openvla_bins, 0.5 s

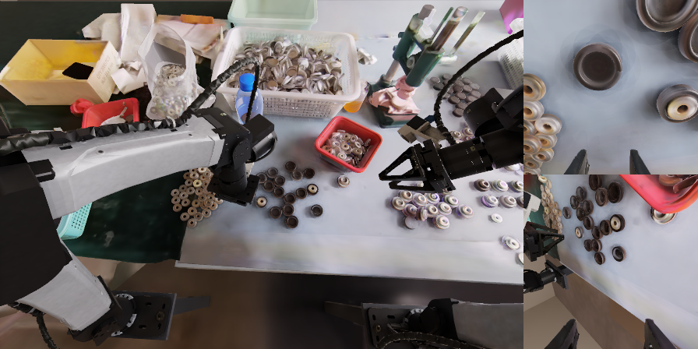R 261 12 442, -69 32 64, 72 35 60, 52. L -61 63 543, -1 51 86, 96 26 -14, 32. Camera 550, -2 -47 -88

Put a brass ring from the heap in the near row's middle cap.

128 128 128 128 128 128 141 95 130 131 128 129 127 87
